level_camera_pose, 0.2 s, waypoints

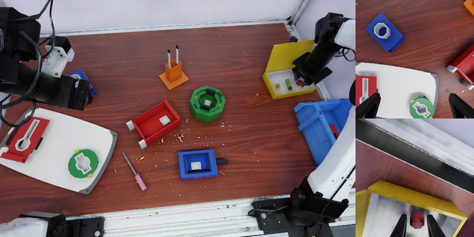R 447 597 447, 16 98 9, 53 0 -85, 25. L -265 430 275, 4 92 38, 99 3 -17, 95. Camera 617, 0 90 44, 100 0 0
R612649362516598509553500415025 L434608319504592538599503483095

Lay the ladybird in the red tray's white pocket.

R612649362515599508553499415012 L434608319504592538599503483096
